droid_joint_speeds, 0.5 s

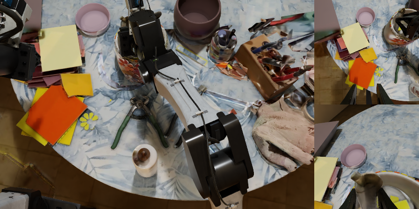R joints 35 128 98 -3 -4 12, 508 117 134, 65 53 -54, 51 -84 -21, 35. L joints 5 78 92 -75 4 5, 304 266 293, 50 -2 -87, -2 -100 1, 32. Camera 60 -55 870, 32 7 -94, 20 -98 0

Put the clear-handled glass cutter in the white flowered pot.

[0.00, 0.00, 0.00, 0.00, 0.01, 0.01, 0.40, 0.00, 0.00, 0.00, 0.00, 0.00, 0.00, 0.65]
